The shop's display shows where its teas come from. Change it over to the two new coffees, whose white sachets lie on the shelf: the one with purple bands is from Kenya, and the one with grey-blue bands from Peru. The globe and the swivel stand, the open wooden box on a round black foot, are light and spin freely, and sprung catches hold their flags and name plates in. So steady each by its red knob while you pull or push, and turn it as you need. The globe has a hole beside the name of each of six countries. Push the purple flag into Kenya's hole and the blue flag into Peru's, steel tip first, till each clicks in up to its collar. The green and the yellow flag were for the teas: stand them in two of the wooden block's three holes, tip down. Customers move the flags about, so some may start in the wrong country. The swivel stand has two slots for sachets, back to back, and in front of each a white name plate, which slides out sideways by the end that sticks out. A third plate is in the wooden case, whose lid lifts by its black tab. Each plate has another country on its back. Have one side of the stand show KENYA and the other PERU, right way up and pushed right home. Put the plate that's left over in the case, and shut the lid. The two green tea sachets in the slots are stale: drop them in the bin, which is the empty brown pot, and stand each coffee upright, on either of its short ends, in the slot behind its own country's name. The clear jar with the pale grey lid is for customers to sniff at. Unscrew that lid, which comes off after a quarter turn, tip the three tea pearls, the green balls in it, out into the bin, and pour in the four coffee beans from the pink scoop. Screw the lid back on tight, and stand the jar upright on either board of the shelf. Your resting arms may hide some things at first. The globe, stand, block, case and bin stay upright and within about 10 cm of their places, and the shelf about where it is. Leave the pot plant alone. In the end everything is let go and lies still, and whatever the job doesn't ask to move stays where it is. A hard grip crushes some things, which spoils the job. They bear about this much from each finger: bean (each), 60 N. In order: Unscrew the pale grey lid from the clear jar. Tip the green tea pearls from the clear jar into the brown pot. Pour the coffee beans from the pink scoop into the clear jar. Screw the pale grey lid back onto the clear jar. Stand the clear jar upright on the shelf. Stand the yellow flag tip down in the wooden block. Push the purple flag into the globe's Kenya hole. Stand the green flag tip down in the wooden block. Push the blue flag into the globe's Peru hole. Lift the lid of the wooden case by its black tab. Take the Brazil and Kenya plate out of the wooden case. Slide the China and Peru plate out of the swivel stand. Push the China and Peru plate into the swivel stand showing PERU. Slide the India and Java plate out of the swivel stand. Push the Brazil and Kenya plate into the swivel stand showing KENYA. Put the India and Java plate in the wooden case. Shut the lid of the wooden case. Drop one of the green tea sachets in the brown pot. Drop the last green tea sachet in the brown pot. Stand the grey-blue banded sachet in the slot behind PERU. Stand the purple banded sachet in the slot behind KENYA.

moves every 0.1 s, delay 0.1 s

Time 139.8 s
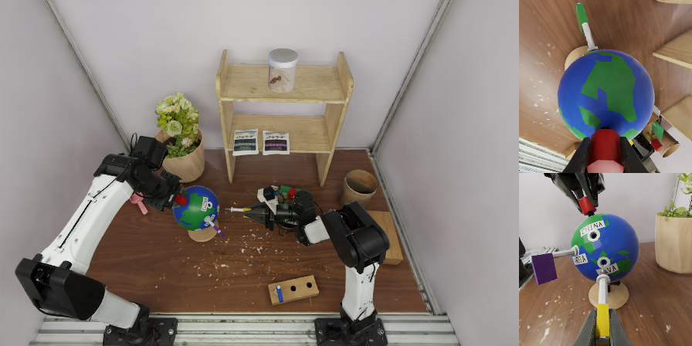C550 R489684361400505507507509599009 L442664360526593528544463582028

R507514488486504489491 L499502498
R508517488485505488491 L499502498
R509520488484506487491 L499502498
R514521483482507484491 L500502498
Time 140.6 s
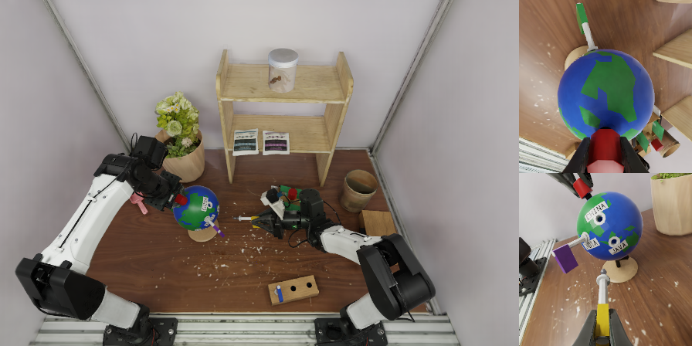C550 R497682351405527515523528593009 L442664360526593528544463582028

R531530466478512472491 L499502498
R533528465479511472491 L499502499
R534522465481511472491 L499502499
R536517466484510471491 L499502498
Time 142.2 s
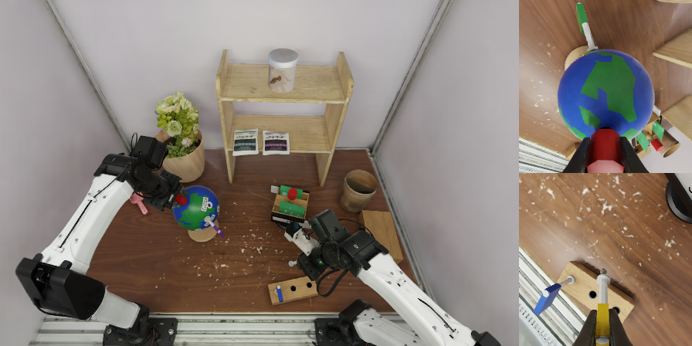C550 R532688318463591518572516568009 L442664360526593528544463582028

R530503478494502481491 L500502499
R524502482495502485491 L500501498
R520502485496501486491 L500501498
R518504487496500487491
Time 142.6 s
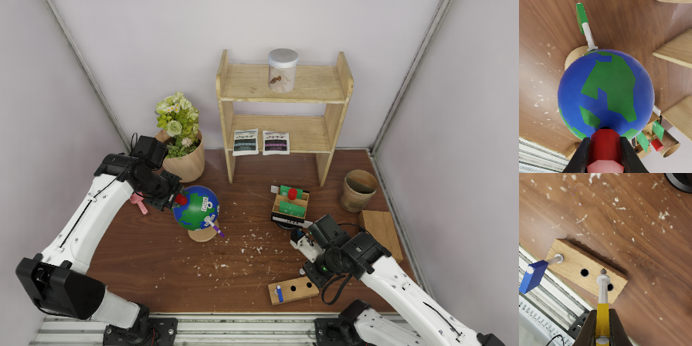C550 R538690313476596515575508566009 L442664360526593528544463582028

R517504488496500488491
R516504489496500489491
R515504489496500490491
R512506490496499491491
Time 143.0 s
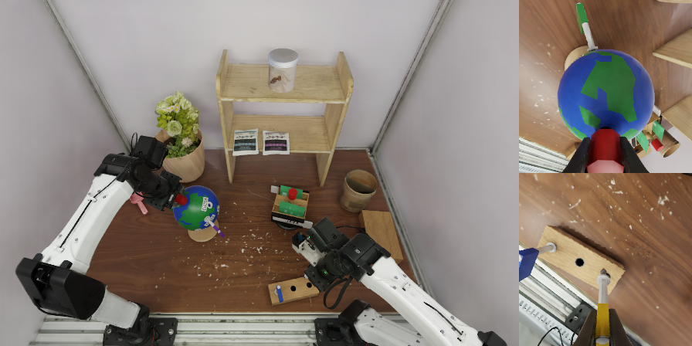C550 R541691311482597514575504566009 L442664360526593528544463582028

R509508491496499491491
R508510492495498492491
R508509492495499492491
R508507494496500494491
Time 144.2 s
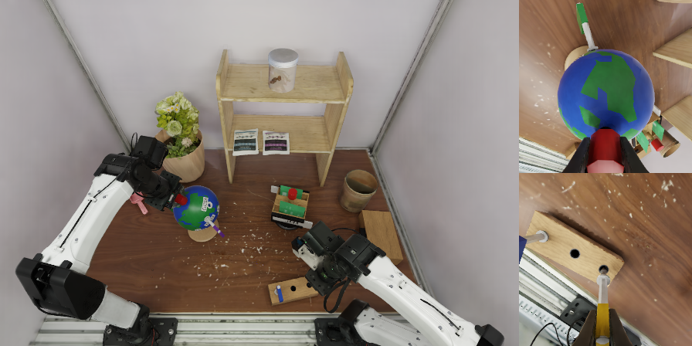C550 R543693309489599511574501567009 L442664360526593528544463582028

hold
hold
hold
hold
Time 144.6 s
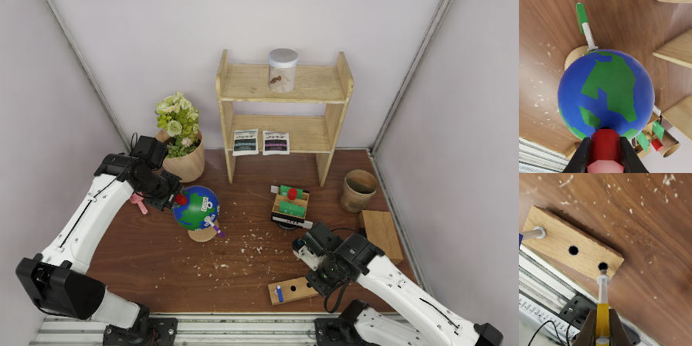C550 R544693309491599510574500567009 L442664360526593528544463582028

hold
R498503502498500499491
R497506502495500496491
R496507503494500495491
R496506504494500495491
R495502505496500497491
R494500507497500498491
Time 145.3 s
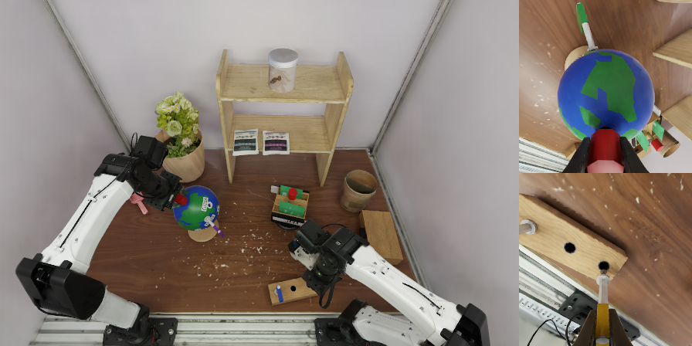C550 R543697308498600501574501567009 L442664360526593527544463582028

R495500506497500498491
R495501506497500498491
R495502506497500497491
R495503506496500497491
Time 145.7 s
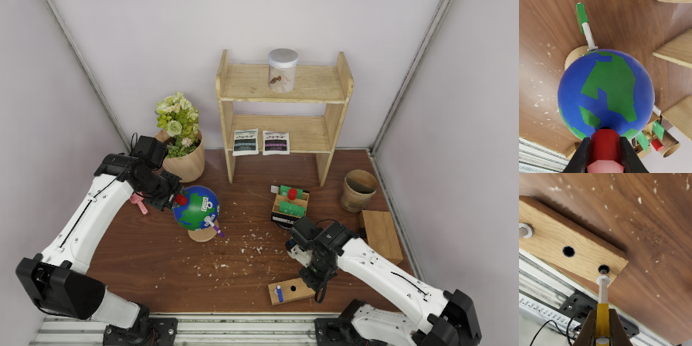C550 R542698309502600497574501567009 L442664360526593527544463582028

R495504506495500496491
R495505505495500496491
R496503504496501497491
R497501503
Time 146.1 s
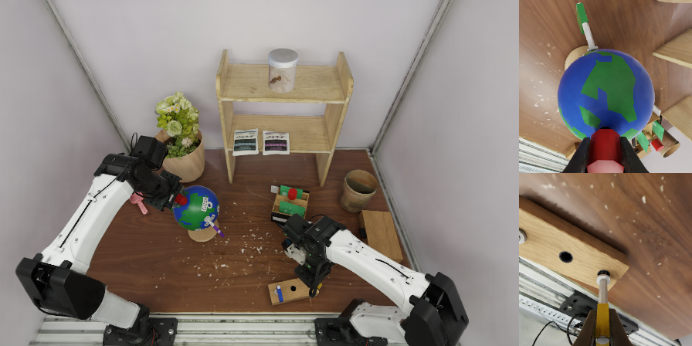C550 R541700311507599491574501567009 L442664360526593527544463582028

R497498503
R498497502
R498497502
R498498502
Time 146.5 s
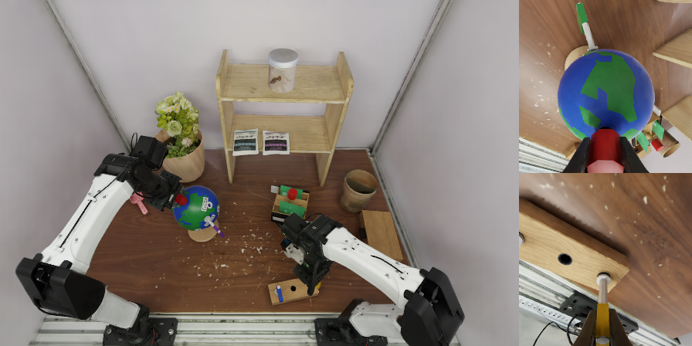C550 R541701311508599490574501567009 L442664360526593527544463582028

R498498501
hold
hold
hold
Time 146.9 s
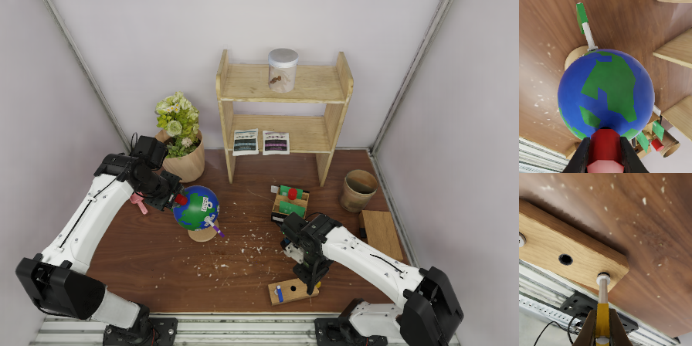C550 R541700311508599490574501567009 L442664360526593527544463582028

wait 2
R499501502502500502491
R499503503504501504491
R501506501507501506491
R503509499509501508491
R504510498508501507491
R504509498506501505491
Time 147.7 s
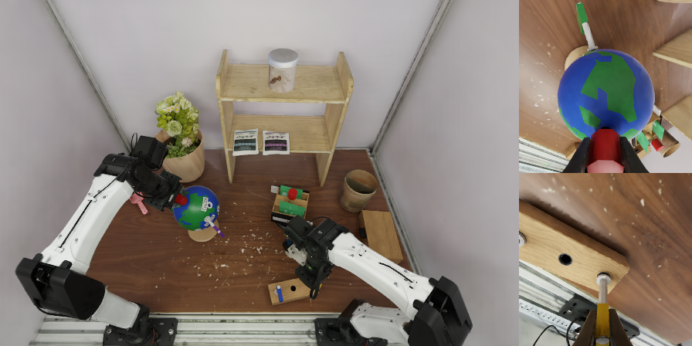C550 R542701310504600495574501567009 L442664360526593528544463582028

R502508499503501503491
R502506500
R502505500
R501505500
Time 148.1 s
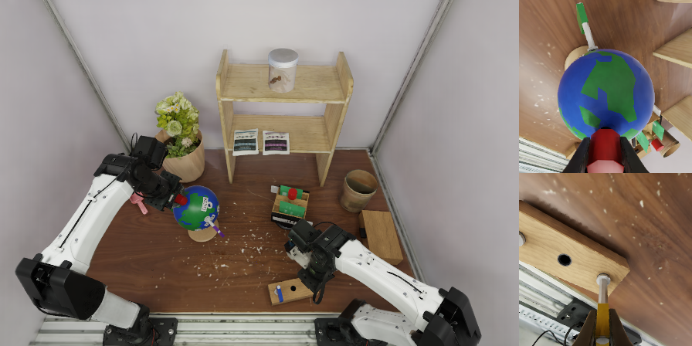C550 R542702310501600498574501567009 L442664360526593528544463582028

R501505500501501501521
R501505500501501501521
R502504500501501501518
R502502499
R502501499
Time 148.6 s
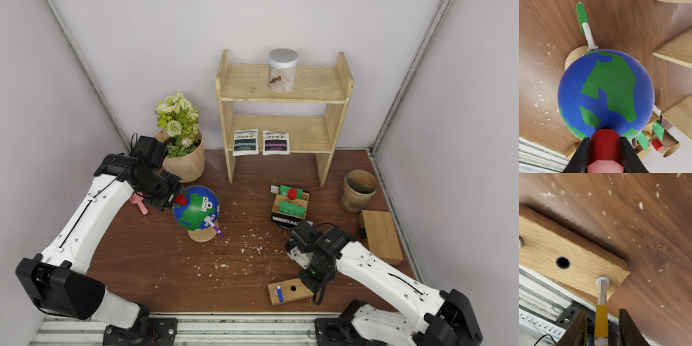C550 R542703310499600500575501566029 L442664360526593527544463582028

hold
R503493496498500498500
R506485493496500497500
R501470496499499499500
R495456502502498502500
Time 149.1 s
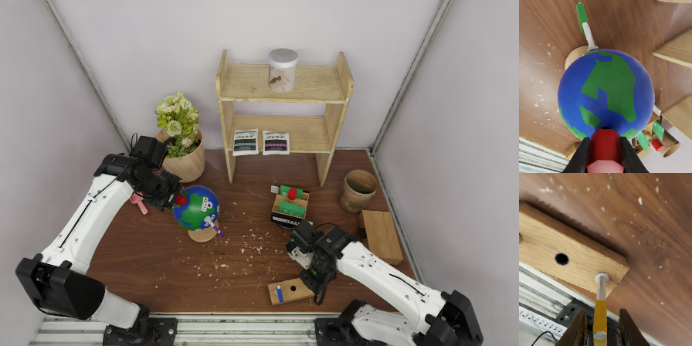C550 R543701310500600499575501566029 L442664360526593527544463582028

R488461507506497505500
R485472508508497506500
R483483507509496506500
R480484510511496507500
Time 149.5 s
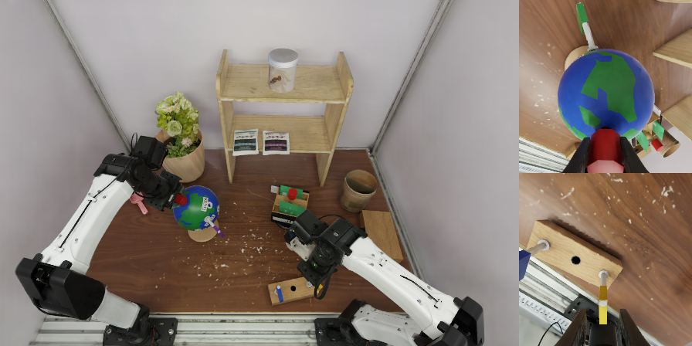C550 R539691313494600505574501567029 L442664360526593527544463582028

R475484515513496509500
R473484518514497511500
R472485519514497511500
R472485519514497511500
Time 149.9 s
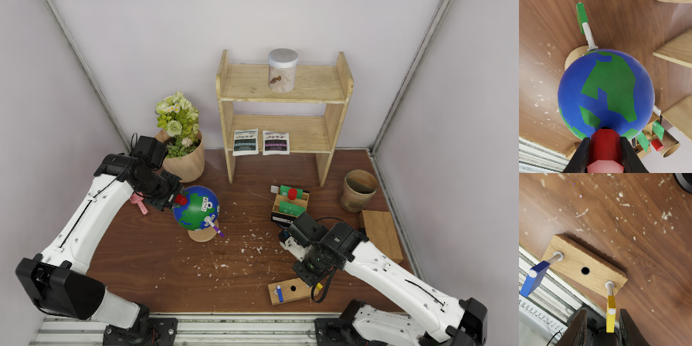C550 R534688314487598513571500570029 L442664360526593527544463582028

R464485521517495513500
R458484524520495515500
R465487520517496512500
R463487522518497513500
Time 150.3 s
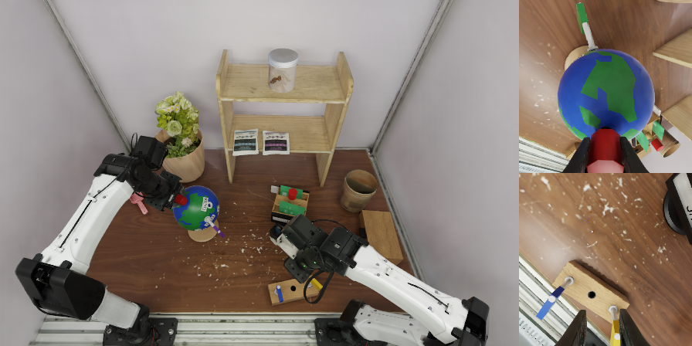C550 R524686319475594525567498574029 L442664360526593527544463582028

R459486524520497514500
R465488520517497512500
R461484521519498514500
R457481523522498516500
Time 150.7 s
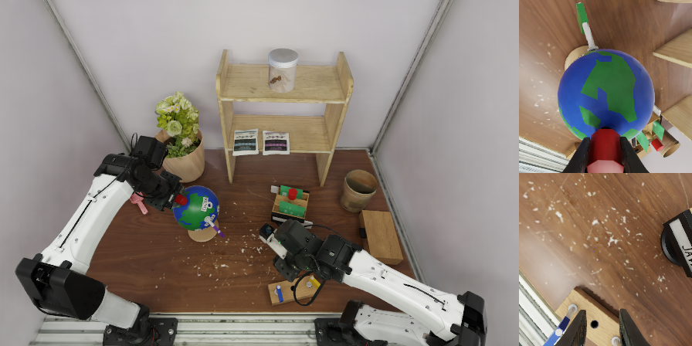C550 R515685323465587536564494576029 L442664360526593527544463582028

R464483519518499514500
R461480521520499516500
R456477524522500518500
R463480518518500514500
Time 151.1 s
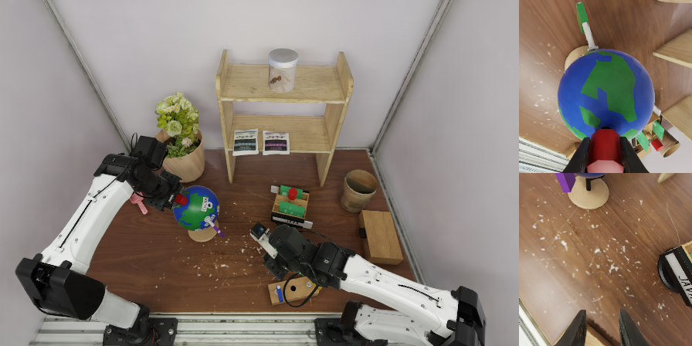C550 R506683327455576547563489577029 L442664360526593527544463582028

R460478519520500516500
R456473520522500518500
R451474520525500520500
R449471520526501522500
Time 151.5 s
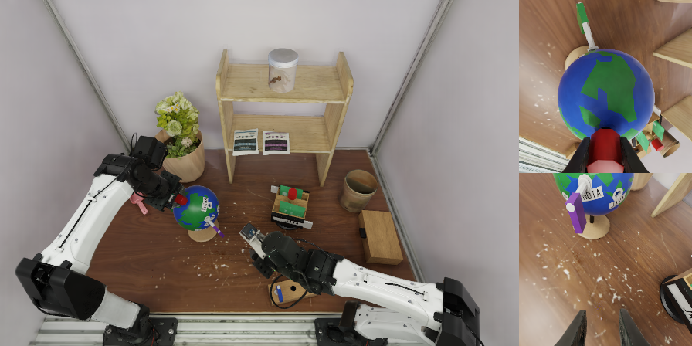C550 R496682330446562557563485576029 L442664360526593527544463582028

R451466519526502524500
R456463518525503524500
R465462514521503522500
R471466511518503519500
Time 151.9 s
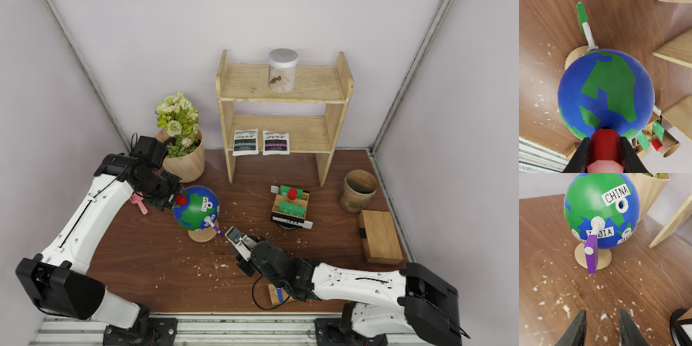C550 R484682334439543567565479573029 L442664360526593527544463582028

R476470508515502517500
R478477506513502514500
R482482504511501512500
R486485502508501509500
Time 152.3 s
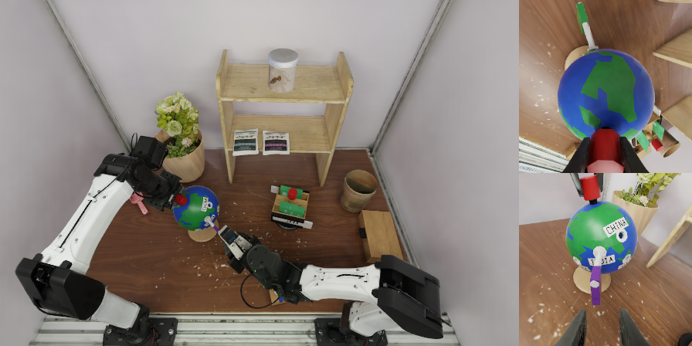C550 R477679337436528571568478570029 L442664360526593527544463582028

R490488501506501507500
R492492500505501505500
R492496500504500503500
R493498499503500502500
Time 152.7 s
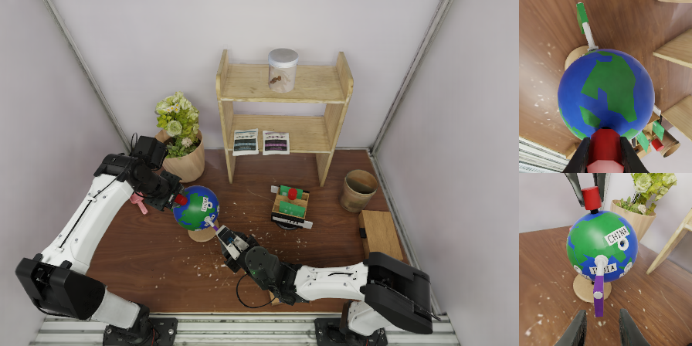C550 R475678338435524572569478569029 L442664360526593527544463582028

R494496499503500502500
R495494498503500503500
R495493498503500503500
R496494498503500503500
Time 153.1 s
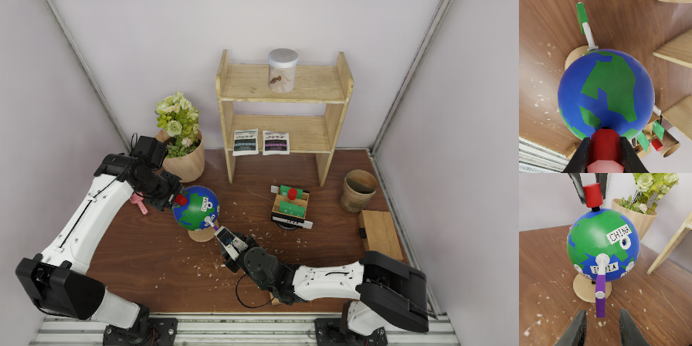C550 R475679338435524572569478569029 L442664360526593527544463582028

R496494498503500503500
R497495499502500502500
R498496500
R499497501
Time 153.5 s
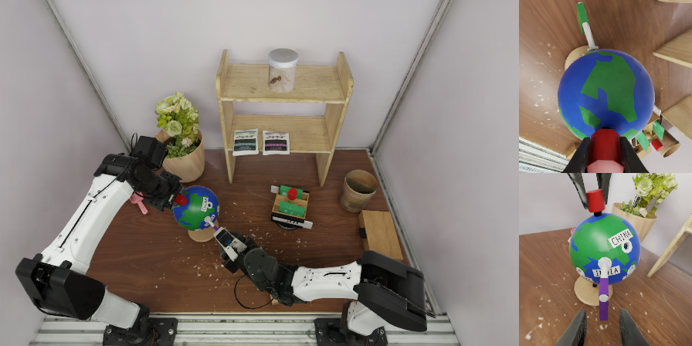C550 R474678337435521573569478569029 L442664360526593527544463582028

hold
hold
hold
R496499504502501500500
